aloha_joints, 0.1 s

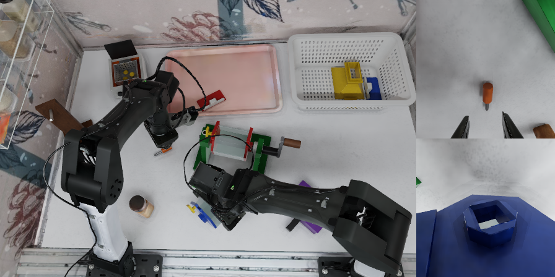R joints 65 107 70 -36 -6 109, 156 64 58, 2 31 -95, -69 -69 -24, 86. L joints -15 117 88 -66 -4 43, 352 218 60, -8 9 -99, -85 -53 2, 36. Camera -11 7 905, 40 8 -91, 2 -100 -8
[-0.259, 2.051, 1.541, -1.156, -0.066, 0.744, 0.38, 1.134, 1.872, 1.221, -0.628, -0.105, 1.901, 0.91]

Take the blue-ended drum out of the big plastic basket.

[-0.259, 2.051, 1.541, -1.156, -0.066, 0.744, 0.38, 1.138, 1.911, 1.204, -0.658, -0.100, 1.916, 0.48]
